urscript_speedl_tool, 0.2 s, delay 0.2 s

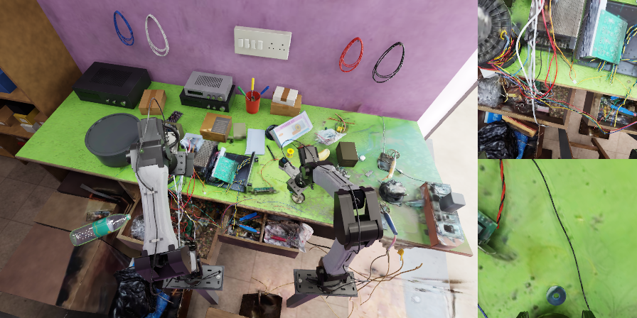R 208 933 502, -21 94 26, 74 -2 67, 36. L -210 681 441, 3 89 45, 100 -2 -3, 92. Camera 983, -1 82 57, 100 2 0

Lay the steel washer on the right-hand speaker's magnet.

speedl(in_tool([-0.006, 0.005, 0.034, 0.00, -0.02, -0.01]), a=5) # right
rq_move(156) # right
speedl(in_tool([0.000, 0.000, 0.000, 0.00, 0.00, 0.00]), a=5) # left
rq_move(0) # left
